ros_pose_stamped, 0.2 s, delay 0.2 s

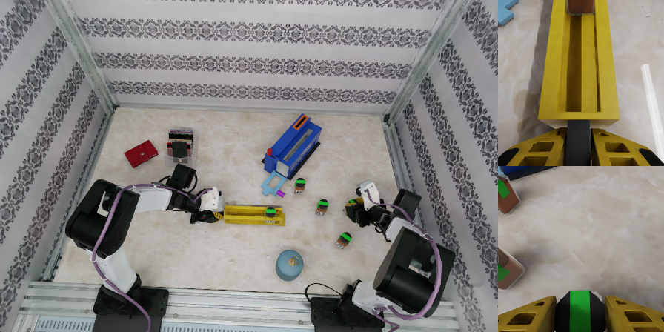R 315 -350 61, 66 38 -65, 50 -86 1, 30. L 273 78 30, 2 -76 -65, -100 0 -2, 12. Camera -121 -27 954, 53 2 -85, 5 -100 1
right_pose: {position: {x: 0.3146, y: -0.3504, z: 0.0615}, orientation: {x: -0.875, y: -0.239, z: -0.407, w: 0.107}}
right_gripper: {position: 0.0298}
left_pose: {position: {x: 0.2731, y: 0.0785, z: 0.0298}, orientation: {x: 0.641, y: -0.645, z: 0.302, w: 0.287}}
left_gripper: {position: 0.0120}

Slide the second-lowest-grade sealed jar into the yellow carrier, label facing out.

right_pose: {position: {x: 0.2980, y: -0.3415, z: 0.1055}, orientation: {x: -0.875, y: -0.249, z: -0.400, w: 0.115}}
right_gripper: {position: 0.0000}
left_pose: {position: {x: 0.2732, y: 0.0784, z: 0.0299}, orientation: {x: 0.641, y: -0.645, z: 0.302, w: 0.287}}
left_gripper: {position: 0.0000}
